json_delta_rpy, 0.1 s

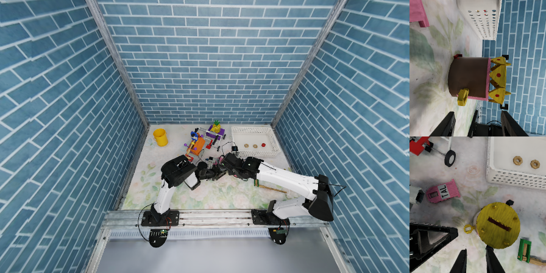R 239 -114 163, 60 -8 -80, 4 -99 12, 24. L 256 -72 62, 26 -95 -18, 4 -17 98, 53. Camera -138 74 864, 65 -1 -76, -1 -100 1

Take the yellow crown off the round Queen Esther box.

{"right": {"position": {"x": -3.3, "y": -1.1, "z": -2.5}, "rotation": {"roll": 1.1, "pitch": 1.8, "yaw": -3.0}, "grip": 0.27}, "left": {"position": {"x": 0.4, "y": 0.3, "z": -0.5}, "rotation": {"roll": 0.1, "pitch": 0.0, "yaw": 0.1}, "grip": 0.56}}
